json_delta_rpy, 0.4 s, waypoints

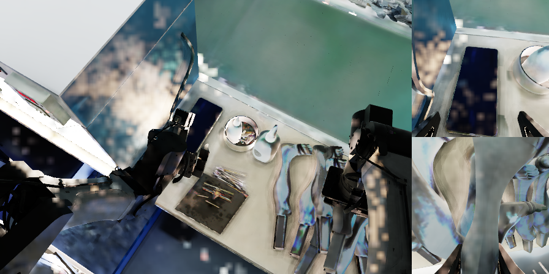R 413 -176 97, -5 -22 -98, 9 -97 21, 40. L 391 193 46, 79 9 -60, 12 -99 1, 94. Camera 150 0 756, 35 20 -91, 50 -87 0

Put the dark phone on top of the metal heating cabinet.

{"right": {"position": {"x": -4.6, "y": -19.6, "z": -11.7}, "rotation": {"roll": 0.6, "pitch": -5.1, "yaw": 3.3}, "grip": 0.00}, "left": {"position": {"x": 25.0, "y": 5.4, "z": -24.9}, "rotation": {"roll": 0.0, "pitch": -0.4, "yaw": 0.0}, "grip": 1.00}}
